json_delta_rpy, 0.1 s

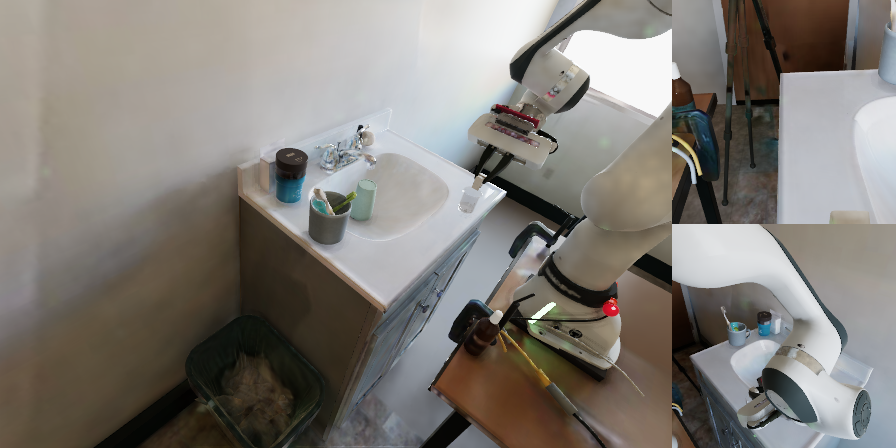R 278 -126 109, 1 81 -58, 100 -3 -3, 18. Camera 117 742 579, 41 -63 -66, -75 -65 15

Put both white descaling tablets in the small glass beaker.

{"arm": {"position": {"x": 0.3, "y": -0.2, "z": -2.6}, "rotation": {"roll": 0.1, "pitch": -0.1, "yaw": 0.1}, "grip": 0.05}}
